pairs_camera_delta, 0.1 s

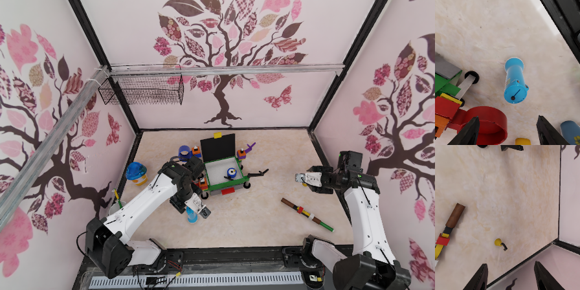R 387 138 771, -19 10 98, 8 -99 12, 54. L -116 233 750, 3 60 80, -67 61 -43, 62. Camera 888, -1 -64 -77

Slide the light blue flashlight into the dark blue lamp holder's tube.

R: grip=+1 | L: position x=-4 y=+11 z=+1 rotation rx=-2.6 ry=-1.2 rz=+1.7 grip=-1
